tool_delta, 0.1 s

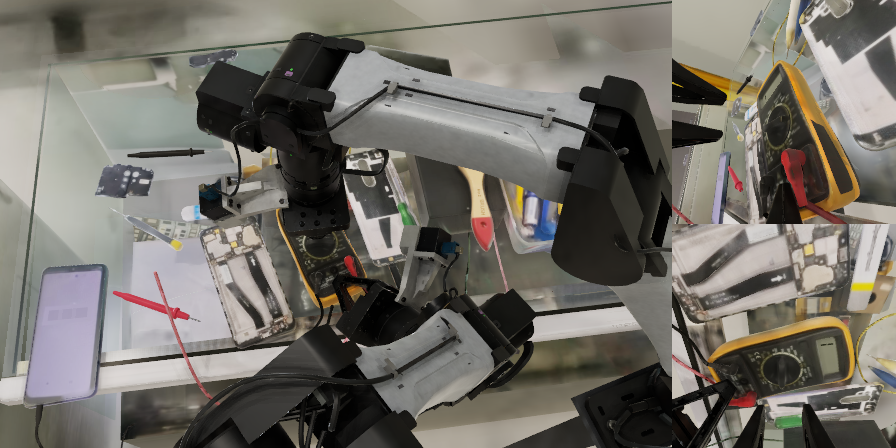R -24 646 310, 1 100 0, -13 0 99, 28. L 8 694 251, -60 43 68, 59 81 1, 0. Camera 740, 0 90 43, 100 0 0

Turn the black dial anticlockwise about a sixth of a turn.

R494504473498501502499 L494504500494495502500
